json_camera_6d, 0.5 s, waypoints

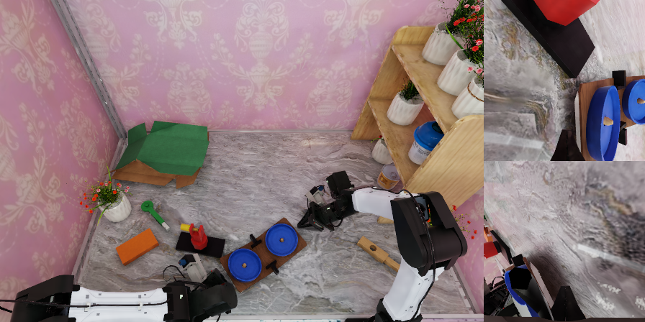R 193 211 938, -68 46 57, 73 47 49, 0. L -61 339 831, 28 -5 96, 68 -69 -23, 0. Camera 891, 0 -62 -78
{"right": {"position": [0.193, 0.211, 0.938], "rotation": [0.043, -0.751, 0.659, 0.729, 0.475, 0.494], "gripper": 0.000}, "left": {"position": [-0.061, 0.339, 0.831], "rotation": [-0.677, -0.718, 0.160, 0.682, -0.694, -0.232], "gripper": 0.000}}

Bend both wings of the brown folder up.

{"right": {"position": [0.186, 0.202, 0.938], "rotation": [0.010, -0.778, 0.628, 0.703, 0.452, 0.548], "gripper": 0.000}, "left": {"position": [-0.062, 0.334, 0.830], "rotation": [-0.683, -0.717, 0.138, 0.678, -0.693, -0.246], "gripper": 0.000}}
